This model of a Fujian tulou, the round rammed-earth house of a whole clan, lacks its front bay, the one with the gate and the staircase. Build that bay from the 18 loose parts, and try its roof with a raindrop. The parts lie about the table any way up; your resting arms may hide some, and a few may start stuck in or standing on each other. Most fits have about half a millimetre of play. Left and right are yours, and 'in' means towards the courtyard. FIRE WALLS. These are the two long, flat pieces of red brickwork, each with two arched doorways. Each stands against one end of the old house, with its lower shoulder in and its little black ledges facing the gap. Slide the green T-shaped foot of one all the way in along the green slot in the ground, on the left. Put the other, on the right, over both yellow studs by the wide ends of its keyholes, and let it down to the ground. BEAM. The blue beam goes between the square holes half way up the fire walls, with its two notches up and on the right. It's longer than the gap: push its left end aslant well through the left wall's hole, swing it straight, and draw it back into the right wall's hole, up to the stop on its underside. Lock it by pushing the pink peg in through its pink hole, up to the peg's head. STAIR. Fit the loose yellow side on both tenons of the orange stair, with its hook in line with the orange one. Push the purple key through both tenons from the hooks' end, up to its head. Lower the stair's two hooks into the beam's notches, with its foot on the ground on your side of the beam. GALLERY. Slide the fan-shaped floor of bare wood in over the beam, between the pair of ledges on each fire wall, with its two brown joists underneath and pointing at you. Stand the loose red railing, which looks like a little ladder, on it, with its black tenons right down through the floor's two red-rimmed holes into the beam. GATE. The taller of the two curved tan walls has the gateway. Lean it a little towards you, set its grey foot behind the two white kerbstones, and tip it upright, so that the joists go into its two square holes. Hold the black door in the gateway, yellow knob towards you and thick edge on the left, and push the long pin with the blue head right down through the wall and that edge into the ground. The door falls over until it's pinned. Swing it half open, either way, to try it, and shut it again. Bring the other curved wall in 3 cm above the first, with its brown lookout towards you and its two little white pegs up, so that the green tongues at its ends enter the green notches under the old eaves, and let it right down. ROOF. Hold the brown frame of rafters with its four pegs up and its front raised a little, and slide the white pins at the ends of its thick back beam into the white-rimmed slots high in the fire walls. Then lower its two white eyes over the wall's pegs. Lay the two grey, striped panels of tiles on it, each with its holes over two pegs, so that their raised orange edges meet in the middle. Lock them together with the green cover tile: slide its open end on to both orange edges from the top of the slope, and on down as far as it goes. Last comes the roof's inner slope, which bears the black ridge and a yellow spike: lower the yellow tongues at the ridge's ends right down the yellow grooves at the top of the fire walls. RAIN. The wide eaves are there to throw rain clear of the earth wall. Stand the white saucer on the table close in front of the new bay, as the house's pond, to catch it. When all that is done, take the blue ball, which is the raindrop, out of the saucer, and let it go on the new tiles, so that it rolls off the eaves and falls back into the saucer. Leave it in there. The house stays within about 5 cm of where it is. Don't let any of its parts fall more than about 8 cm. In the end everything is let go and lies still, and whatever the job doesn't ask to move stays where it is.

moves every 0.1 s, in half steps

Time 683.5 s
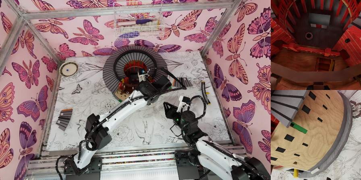C563 R540689324457534583571570508019 L505673342481576562597503526010

L504498506510500497491
L504498506510500497491
L505498504507500498491
L504498506509500499491
L504498506510500497491
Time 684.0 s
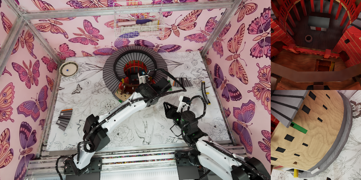C563 R540689324457534583571570508019 L505674342480573566597503526010

L504498506510500497491
L505498504510500497491
L505498504510500497491
L505498504510500497491
L505498504510500497491
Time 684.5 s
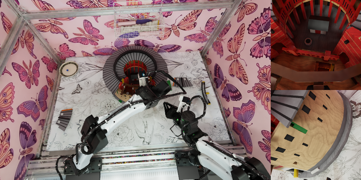C563 R540689324457534583571570508019 L505674342480569569597502526010

L505498504509500499491
L505498504509500499491
L505498504508498496491
L504498501510498497491
L504500501510500497491
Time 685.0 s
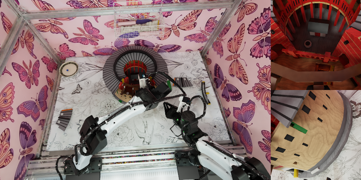C563 R540689324457534583571570508019 L505675342480566572597501526010

L504500501509500499491
L504500501507500498491
L504500501507500498491
L504500501509500499491
L504500501507500498491
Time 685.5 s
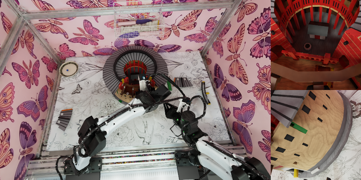C563 R540689324457534583571570508019 L505675342480562576597500526010

L504500501507500498491
L504500500
L504500500
L504502501
L503508499
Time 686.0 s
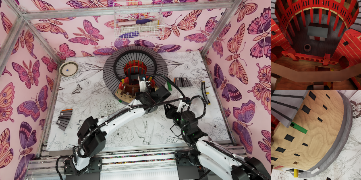C563 R540689324457534583571570508019 L505675342480561577597500526010

L503514499498500499491
L501518498
L501520498495500502491
L501520498
L501520498
L501520498
L501520498
L503512499497500501491
L503506499500500500491
L502502501
L504500501
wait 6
L502500501503500499514
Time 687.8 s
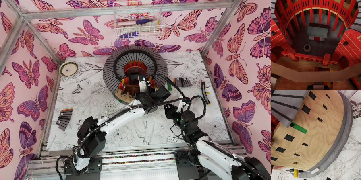C563 R540689324457534583571570508019 L505675342480560577597499526010

L502500501503500499509
L502500501503500499507
hold
L497500497
L497500497
